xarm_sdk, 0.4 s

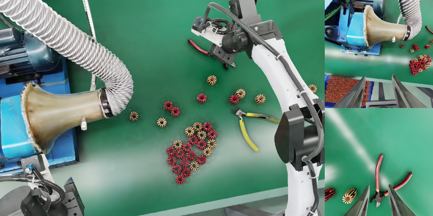R 547 -227 59, 35 27 -90, 70 -72 5, 37. L 299 246 281, 54 -3 -84, -5 -100 0, 53. Camera 234 43 1012, 20 -7 -98, -34 -94 0
right.set_servo_cartesian([546.7, -226.8, 58.9, 176.6, -25.9, 45.6])
right.set_gripper_position(342)
left.set_servo_cartesian([299.1, 246.1, 280.5, 179.7, -33.0, -2.6])
left.set_gripper_position(489)

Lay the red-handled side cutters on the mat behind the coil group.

right.set_servo_cartesian([545.1, -226.5, 55.7, 177.0, -25.4, 45.4])
left.set_servo_cartesian([299.1, 246.1, 280.4, 179.7, -33.0, -2.6])
left.set_gripper_position(479)
